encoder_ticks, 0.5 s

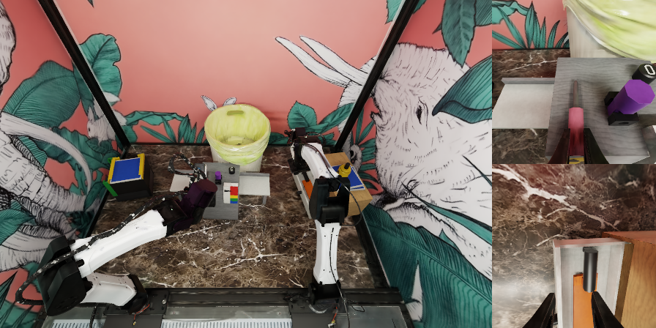R joints 4 130 118 -66 13 -9, 496 -310 104, 22 -22 -95, 17 -95 26, 36. L joints -48 79 59 -19 -39 -26, 331 91 225, 86 -4 -50, -5 -100 0, 14. Camera -122 -35 904, 63 -3 -77, -1 -100 3
2097,3530,3393,1300,2199,1940,36,1503,2946,2720,1828,1601,1750,14

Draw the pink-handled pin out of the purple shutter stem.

2096,3528,3390,1302,2257,1936,36,1503,2946,2721,1826,1601,1750,0
